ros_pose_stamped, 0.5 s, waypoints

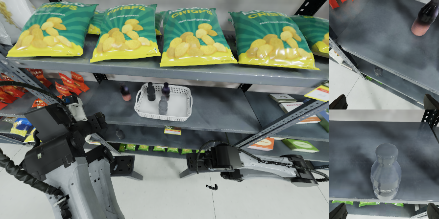R 115 -409 -263, 88 -7 -48, -7 -100 1, 93. L 157 287 166, 74 22 -63, 33 -94 6, 86. Camera -85 -2 561, 59 -4 -81, -4 -100 2
right_pose: {position: {x: 0.1149, y: -0.4095, z: -0.2629}, orientation: {x: 0.858, y: -0.030, z: 0.511, w: 0.023}}
right_gripper: {position: 0.0932}
left_pose: {position: {x: 0.1568, y: 0.2873, z: 0.1657}, orientation: {x: -0.888, y: -0.163, z: -0.427, w: 0.046}}
left_gripper: {position: 0.0857}

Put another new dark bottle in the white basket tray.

right_pose: {position: {x: 0.1699, y: -0.4190, z: -0.2898}, orientation: {x: 0.857, y: -0.041, z: 0.513, w: 0.022}}
left_pose: {position: {x: 0.1568, y: 0.2873, z: 0.1657}, orientation: {x: -0.888, y: -0.162, z: -0.427, w: 0.045}}
left_gripper: {position: 0.0859}
